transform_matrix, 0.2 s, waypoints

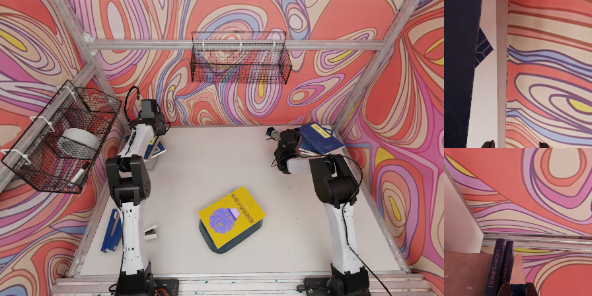R 612 -299 115, 81 -59 -6, 7 -1 100, 10. L 661 355 125, 75 8 -66, 65 7 75, 32. Camera -51 66 798, 64 -1 -77, -1 -100 0
right matrix: 0.589 0.067 0.806 0.612 0.808 -0.008 -0.590 -0.299 -0.033 0.998 -0.058 0.115; gripper: 0.010
left matrix: -0.107 0.652 0.751 0.661 0.994 0.072 0.078 0.355 -0.003 0.755 -0.656 0.125; gripper: 0.032

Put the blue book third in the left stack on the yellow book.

right matrix: 0.584 0.024 0.812 0.585 0.812 -0.012 -0.584 -0.280 -0.004 1.000 -0.026 0.175; gripper: 0.000
left matrix: -0.087 0.642 0.762 0.660 0.996 0.065 0.059 0.347 -0.011 0.764 -0.645 0.128
